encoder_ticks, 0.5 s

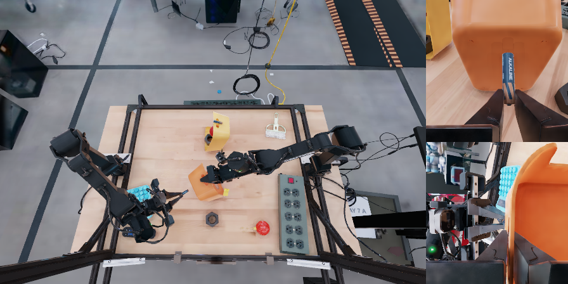R joints 9 100 63 11 -1 83, -85 46 191, -16 88 -44, 20 -41 -89, 2. L joints -49 92 47 -21 -60 -62, -136 145 136, 41 -79 -45, -89 -46 1, 9. Camera -254 1 924, 41 1 -91, 1 -100 -1
2146,3190,2762,2175,2031,2989,2,1490,3095,2586,1811,1361,1337,9

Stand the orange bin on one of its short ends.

2146,3190,2762,2175,2031,2989,28,1525,3095,2582,1867,1378,1395,0
